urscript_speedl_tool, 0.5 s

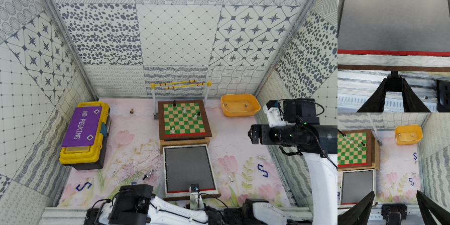R 356 530 328, 0 84 55, 100 0 0, 84. L 111 792 132, -4 85 53, 100 0 7, 28. Camera 879, 1 78 63, 100 -1 0

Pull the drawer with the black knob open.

speedl(in_tool([0.000, 0.000, 0.000, 0.00, 0.00, 0.00]), a=5) # right
rq_move(0) # right
speedl(in_tool([-0.028, 0.003, -0.019, 0.00, 0.00, 0.00]), a=5) # left
rq_move(219) # left
